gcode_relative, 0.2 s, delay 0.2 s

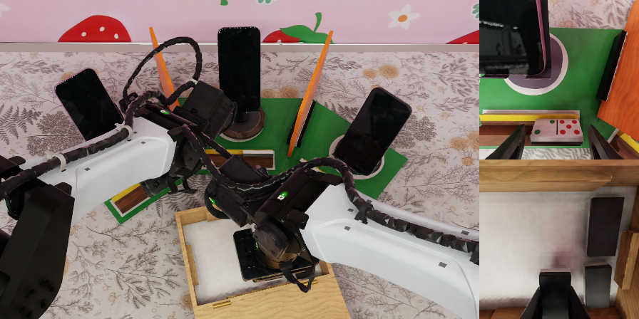R 260 -35 73, 16 4 -99, 22 -97 0, 26. L 441 143 49, 44 33 -84, 63 -78 3, 64. Camera 6 7 759, 53 0 -85, 0 -100 0

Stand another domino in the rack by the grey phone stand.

T1 G91 G1 X7.7 Y10.4 Z11.4 A7.5 B-2.5 C-1.7 S19.2
T2 G91 G1 X-18.7 Y-1.5 Z19.8 A-7.1 B2.5 C1.6 S76.4
